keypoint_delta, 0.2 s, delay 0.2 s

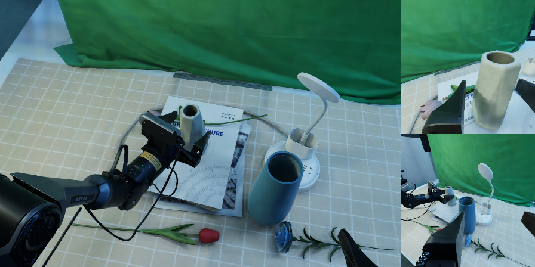R 251 472 149, -26 25 93, 96 2 26, 99. L -26 636 437, 56 20 81, 82 3 -57, 87. Camera 771, 0 84 55, 100 0 0

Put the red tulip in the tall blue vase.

R500500500496500499505500501 L472483456503501499496498504
